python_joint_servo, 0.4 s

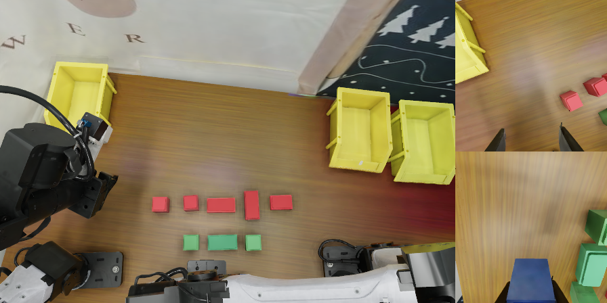R joints 94 104 78 -62 -2 5, -35 30 86, -6 4 -100, 100 -1 -6, 31. L joints -33 49 51 -66 -2 -5, 169 212 175, 40 -20 -90, -45 -90 0, 46. Camera 49 -2 728, 27 -2 -96, -2 -100 1
right.servo_j([1.647, 1.821, 1.366, -1.080, -0.041, 0.093])
right.gripper.move(0.031)
left.servo_j([-0.575, 0.856, 0.886, -1.151, -0.041, -0.092])
left.gripper.move(0.046)

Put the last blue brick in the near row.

right.servo_j([1.663, 1.874, 1.369, -1.065, 0.010, 0.102])
right.gripper.move(0.000)
left.servo_j([-0.501, 0.860, 0.857, -1.152, 0.000, -0.001])
